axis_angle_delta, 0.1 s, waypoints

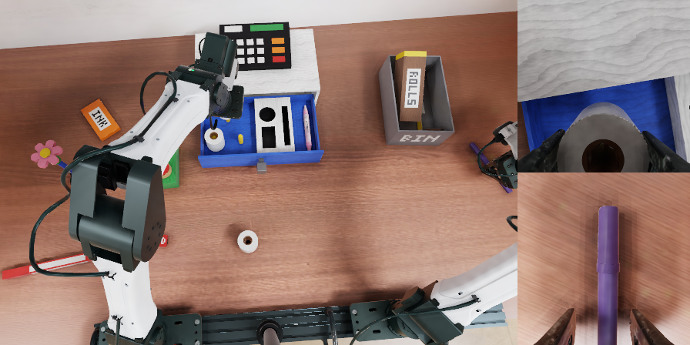R 315 -544 17, 34 15 -93, 43 -90 1, 34. L 482 82 90, 41 -9 -91, -19 -98 2, 43. Camera 72 30 786, 32 -2 -95, -7 -100 0

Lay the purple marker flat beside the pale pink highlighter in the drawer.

right position: 0.1 0.0 0.0; rotation: -0.59 -0.79 -0.18 0.8
left position: -0.4 0.1 -2.0; rotation: 0.23 0.69 0.69 0.6; gripper: 0.0
